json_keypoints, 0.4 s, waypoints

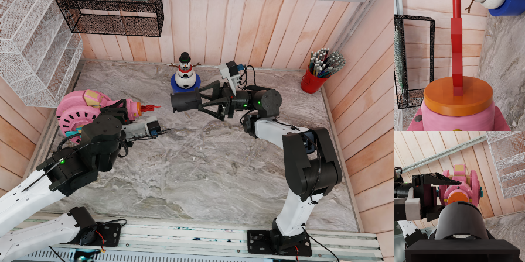R 335 -33 300, -13 98 12, 92 17 -35, 73. L 285 173 293, 94 -4 -33, -33 -11 -94, 60. Camera -91 -30 853, 50 1 -86, 4 -100 2
{"right": {"points": [350.9, -151.1, 285.1, 292.0, -41.0, 316.2, 377.7, -25.3, 283.9]}, "left": {"points": [171.5, 178.2, 332.4, 271.6, 168.4, 255.8, 297.9, 177.4, 330.5]}}

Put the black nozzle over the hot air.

{"right": {"points": [343.4, -128.7, 284.9, 290.8, -17.7, 315.2, 364.9, -4.0, 286.9]}, "left": {"points": [171.5, 178.2, 332.4, 273.8, 169.2, 261.9, 295.8, 176.6, 324.4]}}
